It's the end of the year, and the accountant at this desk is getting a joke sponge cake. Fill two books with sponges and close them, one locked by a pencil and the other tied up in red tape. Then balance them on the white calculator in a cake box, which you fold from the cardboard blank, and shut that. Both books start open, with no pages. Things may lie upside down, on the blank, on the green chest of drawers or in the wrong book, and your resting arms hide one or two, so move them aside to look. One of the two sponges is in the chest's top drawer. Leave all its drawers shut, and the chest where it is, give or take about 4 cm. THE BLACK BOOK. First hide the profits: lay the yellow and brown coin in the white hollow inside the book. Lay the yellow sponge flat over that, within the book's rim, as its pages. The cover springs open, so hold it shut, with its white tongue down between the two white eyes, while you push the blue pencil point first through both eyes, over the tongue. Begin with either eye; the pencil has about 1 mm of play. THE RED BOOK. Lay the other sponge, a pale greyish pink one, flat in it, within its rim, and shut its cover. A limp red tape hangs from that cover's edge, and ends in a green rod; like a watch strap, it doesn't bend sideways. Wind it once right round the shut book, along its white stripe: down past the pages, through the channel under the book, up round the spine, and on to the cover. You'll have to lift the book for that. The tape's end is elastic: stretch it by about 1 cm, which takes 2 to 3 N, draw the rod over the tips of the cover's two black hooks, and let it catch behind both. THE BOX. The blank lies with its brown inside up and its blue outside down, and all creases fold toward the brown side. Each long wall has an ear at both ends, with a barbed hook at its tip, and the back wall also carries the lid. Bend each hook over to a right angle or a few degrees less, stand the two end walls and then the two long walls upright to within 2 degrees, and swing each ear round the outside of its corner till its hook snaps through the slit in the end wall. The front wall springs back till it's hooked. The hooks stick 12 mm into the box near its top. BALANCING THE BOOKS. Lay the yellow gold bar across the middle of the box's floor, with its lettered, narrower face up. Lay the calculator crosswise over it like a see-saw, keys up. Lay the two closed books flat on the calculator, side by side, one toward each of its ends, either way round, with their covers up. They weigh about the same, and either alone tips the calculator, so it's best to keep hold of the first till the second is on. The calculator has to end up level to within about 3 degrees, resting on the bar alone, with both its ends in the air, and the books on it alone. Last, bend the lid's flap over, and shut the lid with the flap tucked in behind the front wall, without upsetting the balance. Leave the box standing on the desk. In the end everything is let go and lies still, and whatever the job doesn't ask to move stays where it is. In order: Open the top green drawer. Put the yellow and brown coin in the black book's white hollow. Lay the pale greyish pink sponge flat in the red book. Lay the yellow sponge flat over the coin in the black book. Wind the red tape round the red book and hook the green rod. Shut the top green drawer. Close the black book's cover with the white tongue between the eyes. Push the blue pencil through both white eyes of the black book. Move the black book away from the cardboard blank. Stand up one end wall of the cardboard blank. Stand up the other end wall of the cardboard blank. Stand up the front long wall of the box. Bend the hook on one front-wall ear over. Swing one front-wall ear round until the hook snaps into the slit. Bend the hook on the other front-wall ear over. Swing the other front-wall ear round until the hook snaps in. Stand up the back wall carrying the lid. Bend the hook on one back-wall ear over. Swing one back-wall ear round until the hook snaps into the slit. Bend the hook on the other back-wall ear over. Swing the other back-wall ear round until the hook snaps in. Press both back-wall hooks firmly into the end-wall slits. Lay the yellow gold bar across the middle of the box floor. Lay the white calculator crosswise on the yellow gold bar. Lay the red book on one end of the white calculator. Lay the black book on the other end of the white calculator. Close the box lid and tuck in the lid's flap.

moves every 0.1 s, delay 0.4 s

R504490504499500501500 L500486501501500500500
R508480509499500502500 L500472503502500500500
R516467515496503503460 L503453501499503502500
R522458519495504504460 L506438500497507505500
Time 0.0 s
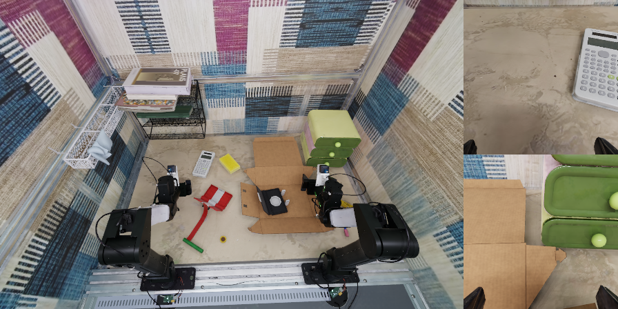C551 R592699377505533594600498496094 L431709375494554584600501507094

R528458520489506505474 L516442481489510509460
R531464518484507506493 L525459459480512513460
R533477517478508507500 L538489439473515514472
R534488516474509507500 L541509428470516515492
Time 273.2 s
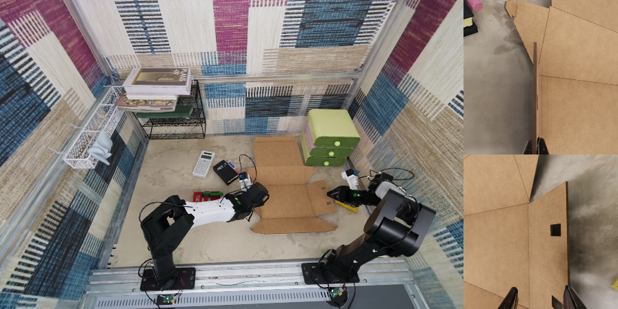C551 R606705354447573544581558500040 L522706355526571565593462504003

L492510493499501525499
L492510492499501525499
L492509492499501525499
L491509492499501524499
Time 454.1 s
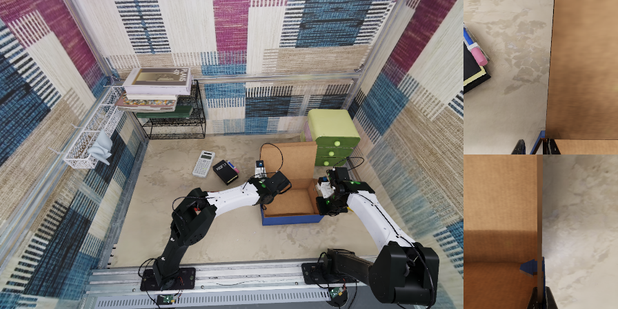C551 R591703334499599514600501504005 L526701366497571570600498506018

R502502496 L501485502501501495507
R501501496 L503481503502501495500
R501501496 L503483504502501495500
R501501496 L504485504502501495500
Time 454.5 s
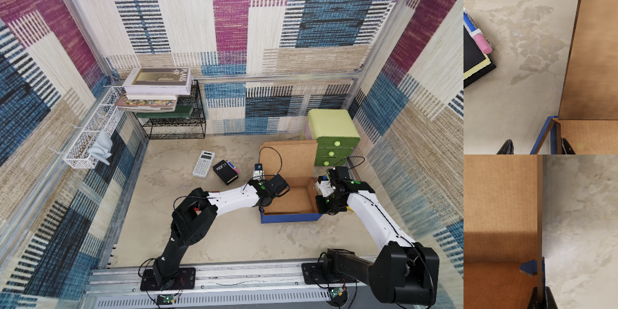C551 R590702336497599516600503504005 L523706364494574567600503506040

R500501496 L504485504502501495500
R500501496 L503485504502501495500
R500501496 L503487503501501496500
R500501496 L503490503500501497500
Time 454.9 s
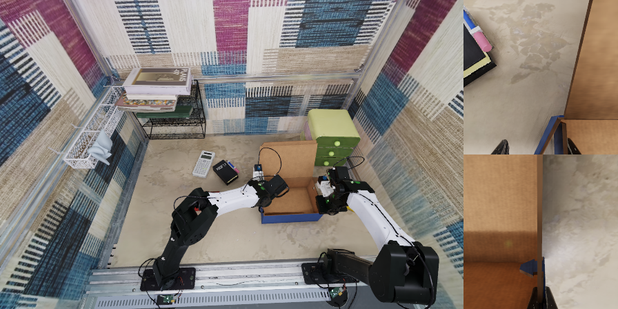C551 R590702336498599516600502504005 L523707364494574567600503506043

R500501496 L503489503
R500501496 L503489503
R500501496 L503489503
R500501496 L503489503
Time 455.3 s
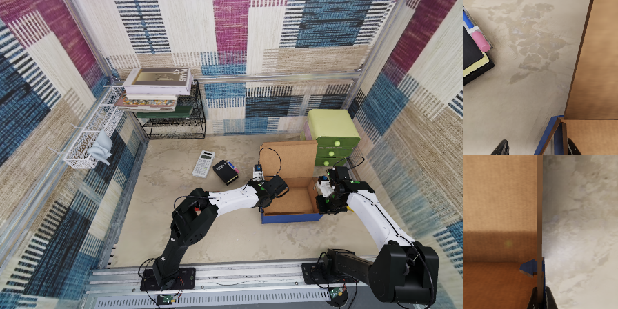C551 R590702336498599516600501504005 L523707364494574567600502506043

R500501496 L503489503
R500501496 L503489503
R500501496 L503489503
R500501496 L503489503
R500501497 L503489503502500498500
R501501497 L503490502502500498500
R501501497 L503491502502500498500
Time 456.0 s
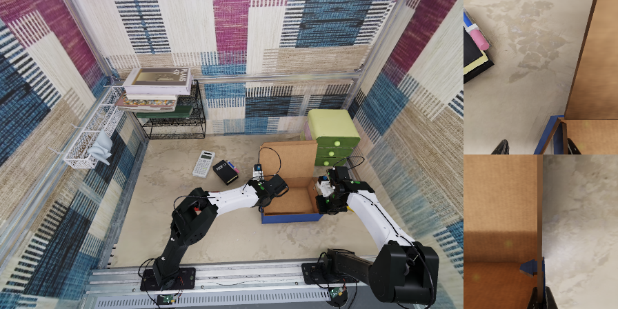C551 R590702336498599516600502504005 L523707364495575566600502505043

R501501497 L503492502502500498500
R501501497 L503492502502500498500
R501501497 L503492502502500498500
R502501497 L503492502503500498500
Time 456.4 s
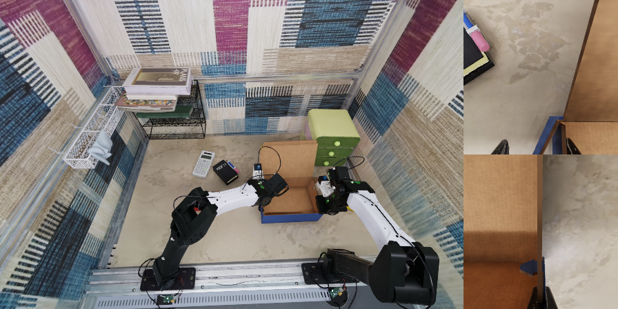C551 R590702336497599516600502504005 L523706364495575566600502506043

R502501497 L503492502503500498500
R502501497 L503492502502500498500
R501501497 L503492502502500498500
R501501497 L503492502503500498500
R501501497 L503492502503500498500
R502501497 L505485503504501496500
R502501497 L506479505506501495500
R501501498 L506479504505500495500
R501502498 L505481504505500495500
R501502498 L504489503504500497500
R502502498 L503494502503500498500
R502502498 L503497502502500498500
R502502498 L502500501501500499500
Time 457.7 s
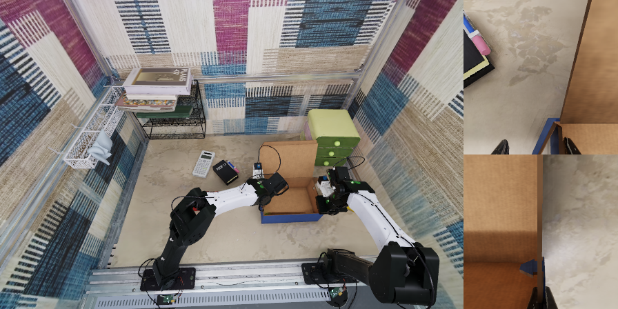C551 R590702335497599516600502503005 L523704364496575566600501505043

R501502498 L502501501
R501502498 L502501501
R501502498 L502501501
R501502498 L502500501
R501502498 L502501501
R502502498 L502501501
R502502498 L502501501
R502502498 L502501501
R501502498 L502501501
R501502498
R501502498
R502502498 L500502499
R502502498 L499502499
R502502498 L499501499
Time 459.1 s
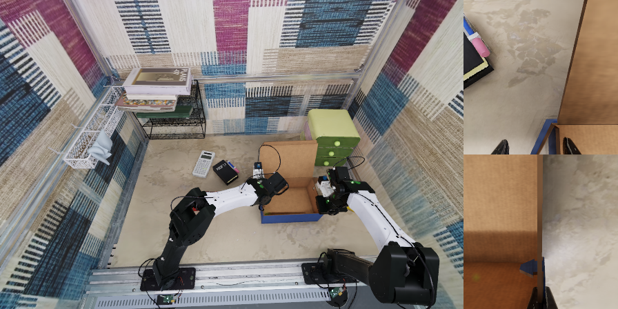C551 R590702335497599516600502503005 L524704365497574567600500505043

R501502498
R501502498 L499501499500500501511
R501501498 L499501499500500501511
R501501498 L499501499500500501506
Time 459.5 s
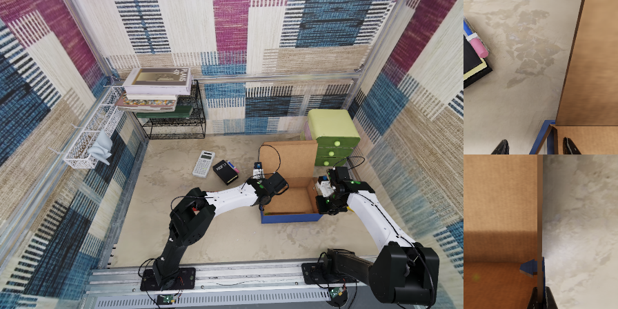C551 R590702335497599516600502503005 L524704365497574567600499505043

R501501498
R502501499
R502501499
R501501499 L501505500499500502500
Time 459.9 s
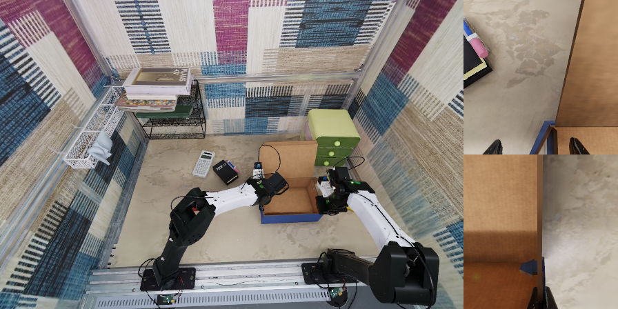C551 R590702335497599516600502503005 L524704365497574567600499505054

L503508500499500503500
R501501499 L504509501499499503500
R502501499 L506508502499499503500
R502501499 L506505503
R501501499 L505502502
L504501502
L502497501501499500500
R501501499 L502494501501499499500
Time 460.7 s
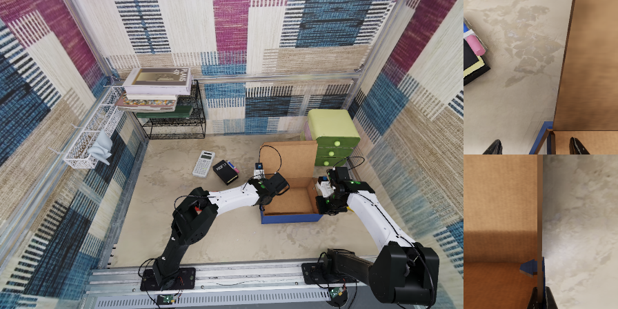C551 R590702335497599516600502503005 L525706365496575566600501505054

R501501499 L502494501
L502494501
L502495501
L502494501
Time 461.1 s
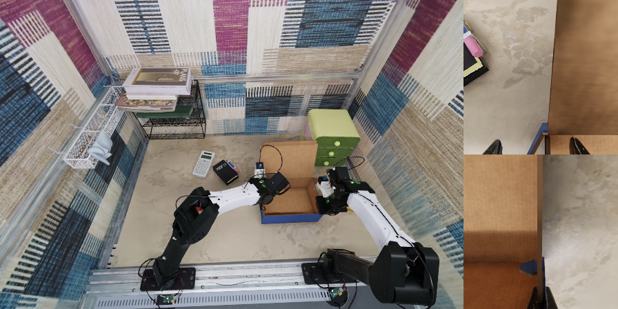C551 R590702335497599516600502503005 L525706366496575566600501505054

L502494501
L502494501
L502494501
L502494501
L502495501
L502496501
L501498500
hold
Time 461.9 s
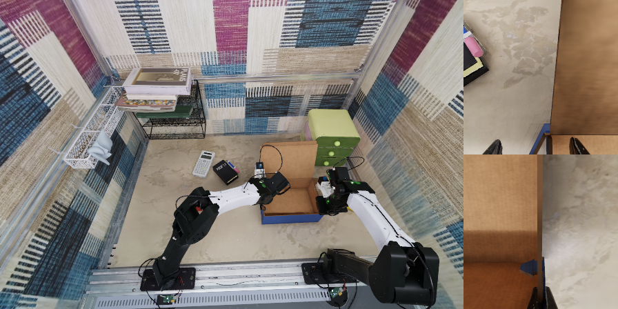C551 R590702335498599515600502503005 L525705366496575566600501505054

hold
L501499500501500499490
L501499500501500499490
L501500500501500499495
hold
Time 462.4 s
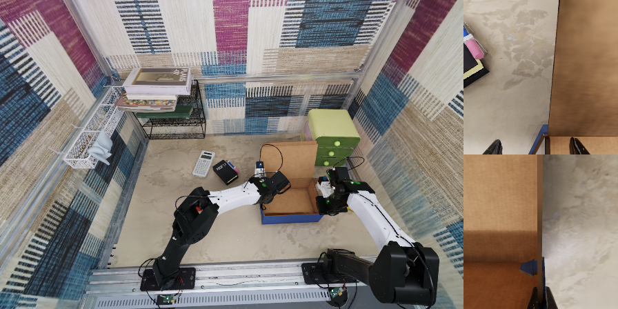C551 R590702335498599515600502503005 L525704366496574567600501505054

hold
hold
L501500500500500499491
L501500499500500500491
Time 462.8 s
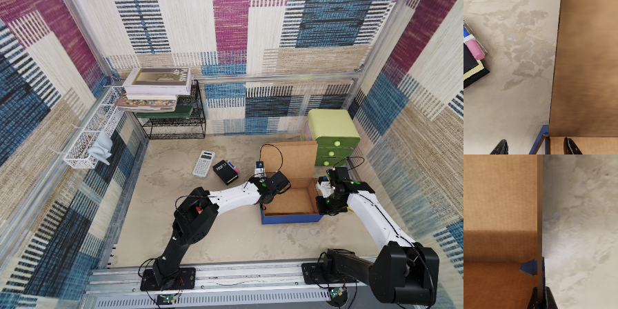C551 R590702335498599515600502503005 L525704366496574567600500506045

L500500499500500500495
hold
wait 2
L500500499500500500491
L500501499500500500491
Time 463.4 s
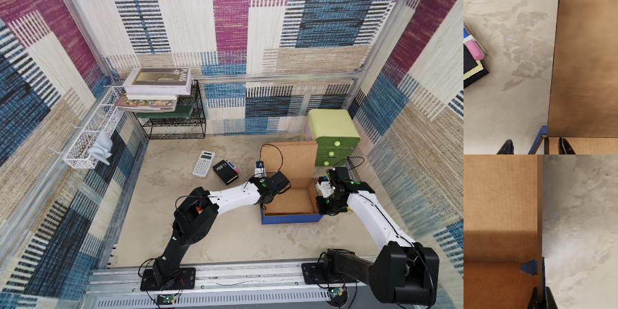C551 R590702335498599515600502503005 L525704366496574567600500506036

hold
hold
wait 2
L501501499500501499493
L502501499500501499493
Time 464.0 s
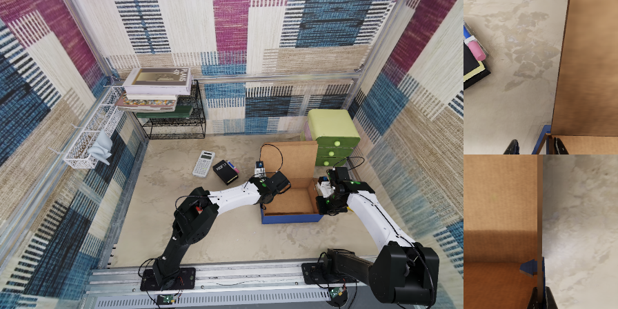C551 R590702335498599515600501503005 L525704366495574567600501506028

hold
hold
hold
hold
L500499500499500500493
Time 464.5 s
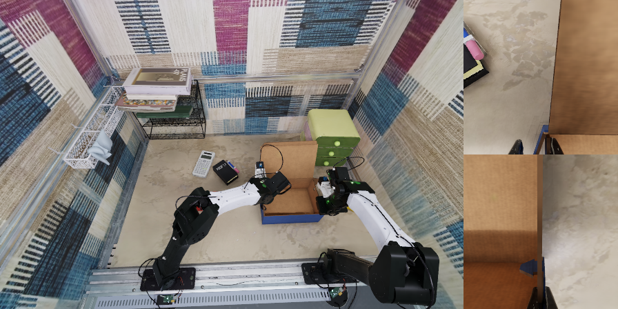C551 R590702335498599515600501503005 L526704366496574568600500506021

L500499500499500500493
hold
L498499501
L498499501
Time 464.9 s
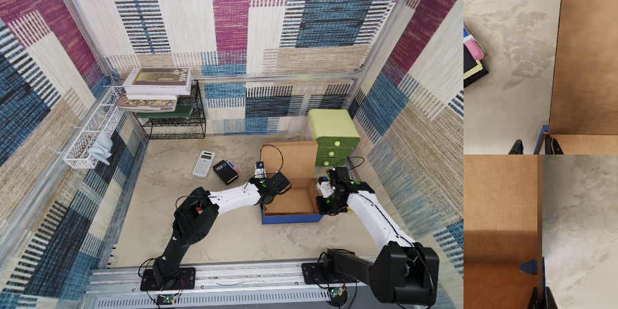C551 R590702335498599515600501503005 L526704366496573568600500506020

L498499501
L498499501499500501495
L498499500499500501495
hold
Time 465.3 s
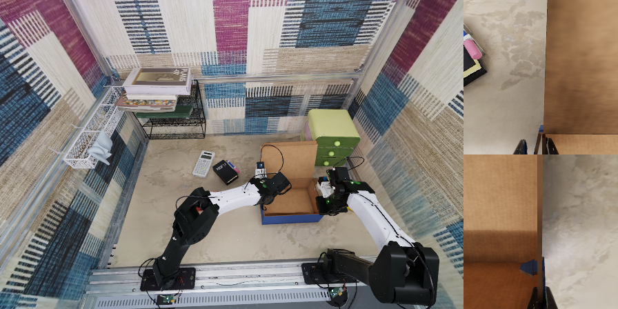C551 R590702335498599515600501503005 L526704366497573568600500505015

L498500500
L497500500
L497500500
L498501500
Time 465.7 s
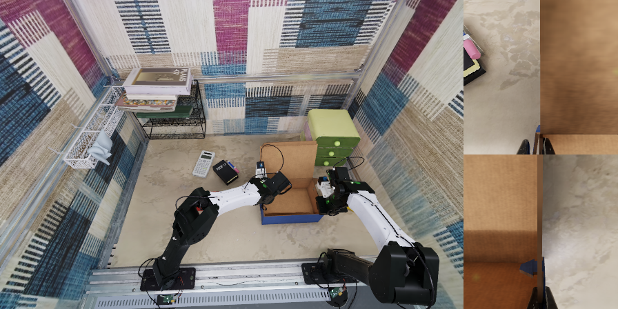C551 R590702335498599515600502503005 L526704366497574568600499505011

L498500500
L498500500
L498500500
L498500500
L498500500500500501490
L498501500500500501490
L497501500
L497501500
L497501500
L497501500
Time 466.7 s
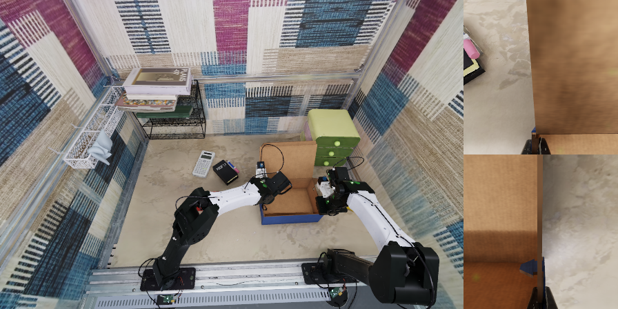C551 R590702335498599515600502504005 L527704366497574567600499505005

L497501500
L497501500
L497501500
L497501500
L497501500
L497501500
L497501500
L498501500
L497501500
L497501500
L497501500
L498501500
R500499499 L497501500
L498501500
R500499499500500500518 L498501500
R500499499500500500518 L498501500
R500499499500500500514 L498501500
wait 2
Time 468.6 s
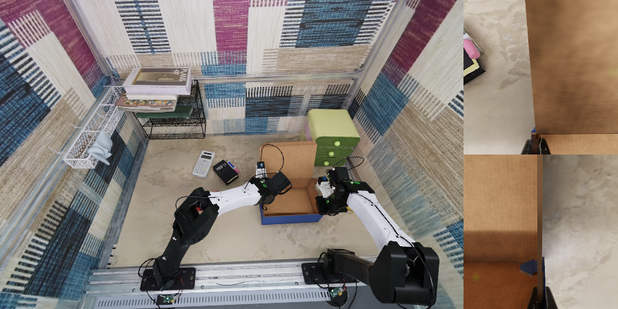C551 R590702335498599515600502504006 L527704366497574567600499505005

hold
R500484499
R500469499
R500458500
R499456498
R500473493
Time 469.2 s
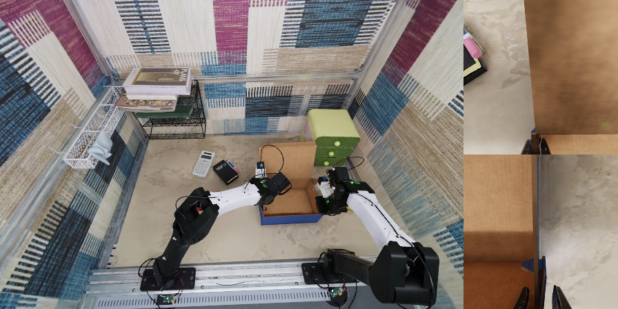C551 R590702335498599515600502503021 L526704365497574567600500505005

R500488490497499500500
R500500490496499500500
R500503494497500500500
R500503496
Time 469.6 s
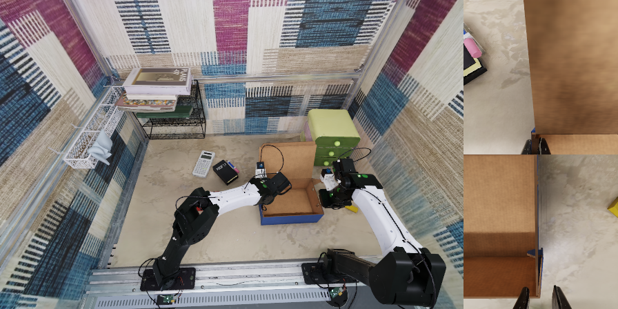C551 R590690337498598519600502503021 L526704365497574567600500505005

R500503497
R500503497
R500503497
R500503497
